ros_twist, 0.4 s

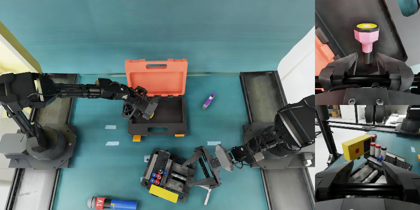R -128 -102 106, -33 94 -11, 94 33 -1, 59. L 173 86 25, 10 -21 -97, -86 47 -19, 40. Camera -202 -7 873, 42 1 -91, 0 -100 -2

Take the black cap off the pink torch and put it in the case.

right_twist: {linear: {x: 0.000, y: 0.000, z: 0.000}, angular: {x: 0.00, y: 0.00, z: 0.00}}
right_gripper: {position: 0.060}
left_twist: {linear: {x: 0.000, y: 0.001, z: 0.000}, angular: {x: 0.00, y: 0.00, z: -0.01}}
left_gripper: {position: 0.000}
